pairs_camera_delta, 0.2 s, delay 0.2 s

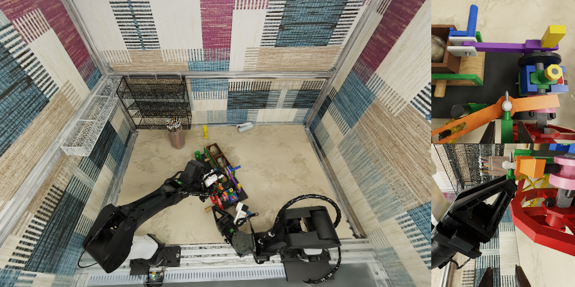R -2 278 757, -58 -57 59, 9 67 74, 22. L -6 197 833, 62 20 76, 46 69 -56, 22. Camera 889, 0 -63 -78

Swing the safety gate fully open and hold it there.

R: position x=+0 y=+0 z=+0 grip=+1 | L: position x=-13 y=+3 z=-15 rotation rx=-1.3 ry=-0.1 rz=+0.6 grip=+1
